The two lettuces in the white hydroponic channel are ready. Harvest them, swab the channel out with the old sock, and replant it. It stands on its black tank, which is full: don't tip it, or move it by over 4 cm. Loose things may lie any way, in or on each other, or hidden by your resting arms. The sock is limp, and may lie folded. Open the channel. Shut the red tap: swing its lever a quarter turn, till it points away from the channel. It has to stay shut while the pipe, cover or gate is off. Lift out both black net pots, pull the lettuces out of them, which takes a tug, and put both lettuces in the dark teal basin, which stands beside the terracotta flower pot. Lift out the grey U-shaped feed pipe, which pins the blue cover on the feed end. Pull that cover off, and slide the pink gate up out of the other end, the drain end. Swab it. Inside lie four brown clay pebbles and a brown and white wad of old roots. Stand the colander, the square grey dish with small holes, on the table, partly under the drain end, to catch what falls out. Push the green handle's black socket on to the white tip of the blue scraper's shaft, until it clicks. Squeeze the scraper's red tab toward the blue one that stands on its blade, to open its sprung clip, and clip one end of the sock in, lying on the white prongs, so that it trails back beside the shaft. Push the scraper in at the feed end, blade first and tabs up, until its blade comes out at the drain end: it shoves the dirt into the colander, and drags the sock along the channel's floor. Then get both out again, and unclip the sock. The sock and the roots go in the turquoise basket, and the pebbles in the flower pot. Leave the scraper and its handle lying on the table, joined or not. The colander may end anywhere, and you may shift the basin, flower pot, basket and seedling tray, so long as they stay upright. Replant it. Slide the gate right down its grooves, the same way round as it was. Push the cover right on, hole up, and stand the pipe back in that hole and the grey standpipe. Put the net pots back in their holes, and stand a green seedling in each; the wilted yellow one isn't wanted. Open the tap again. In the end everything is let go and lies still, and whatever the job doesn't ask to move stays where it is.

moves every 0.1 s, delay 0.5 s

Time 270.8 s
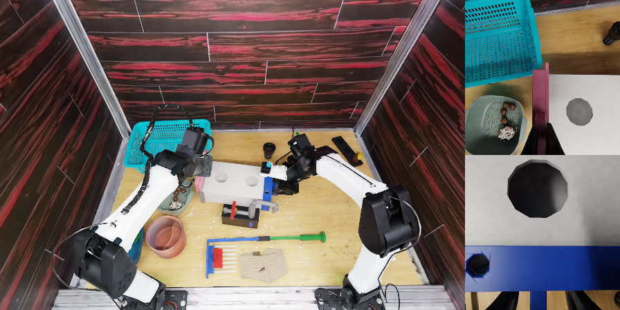C551 R529692368449586508515499599045 L464665376505579560599503487010

R516475499501502500500 L500521504495501497491
R525467502499506500500 L499524504497501497491
R532462527503512503530 L499531503498500497491
R534465548507516505530 L498536502498500497491
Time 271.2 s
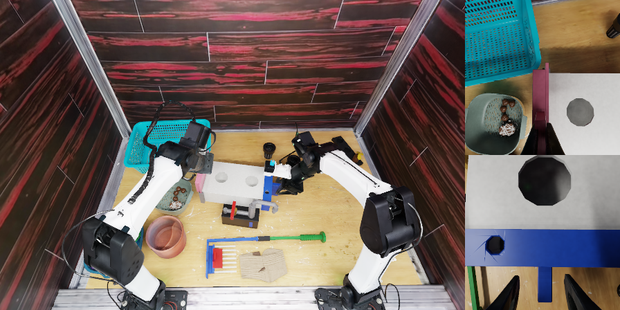C551 R532688367450586506515502599045 L464667377505583555599503486010

R526489567508518508517 L497533500498500498491
R517515579507518510500 L497528497497500499491
R506536583506517513500 L497520497
R500541585507517515500 L497515497
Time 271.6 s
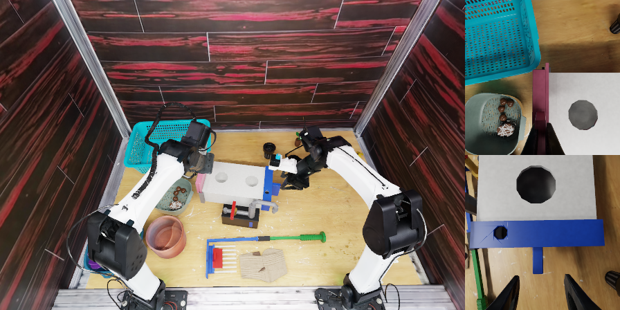C551 R538679371449586511520500598059 L464672378506585552599502486010

R493533584511517519500 L497512497
R489526585514517523500 L497512497
R488521573514514522500 L497512497
R490522559512511519500 L497512497
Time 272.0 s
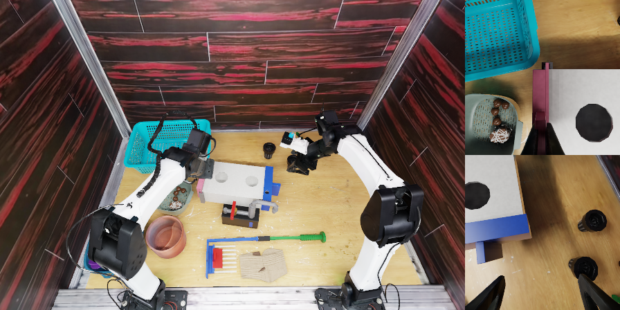C551 R544680391446580525537497593075 L464678379506586551599501486010

R496513538508508513500 L497512497
R500504523506505508500 L497512497
R503497513505503505500 L497512497
R504497509504502503500 L497512497
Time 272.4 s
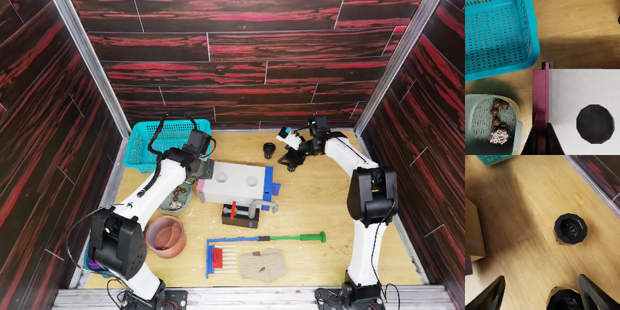C551 R541693410439570536550500586075 L464678379506586551599501486010

R505501507502502501500 L497512497
R506503505 L497512497
R506504504 L497512497
R505505503 L497512497
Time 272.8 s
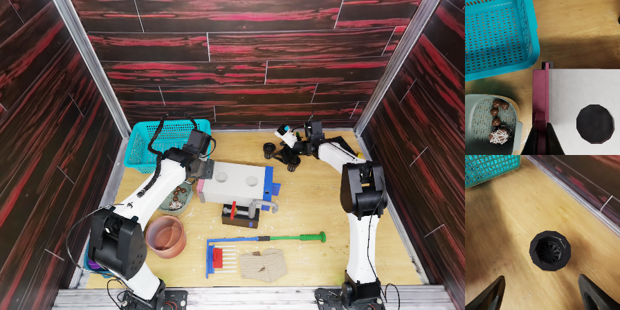C551 R538698420433559544556501583075 L464678379506586551599501486010

R503505501 L497512497
R501505500 L497512497
R500504499 L497512497
R500502500 L497512497
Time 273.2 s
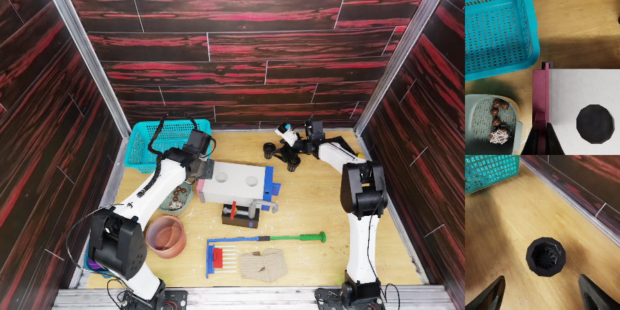C551 R538697422432557546557500582075 L464678379506586551599501486010

L497511497
L497512497
L497512497
L497512497
